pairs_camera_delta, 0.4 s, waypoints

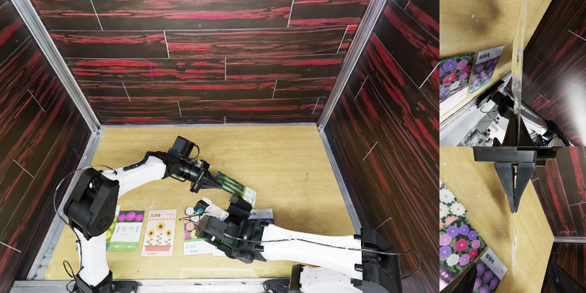R 35 189 748, -2 -30 95, 46 -85 -26, 80. L -3 138 838, 88 43 20, 48 -82 -32, 3. Camera 883, -1 -63 -77

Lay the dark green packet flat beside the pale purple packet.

R: position x=-10 y=+5 z=+0 rotation rx=+2.8 ry=+0.3 rz=-2.2 grip=+1 | L: position x=-29 y=+13 z=-31 rotation rx=-6.9 ry=+7.4 rz=+1.6 grip=-3
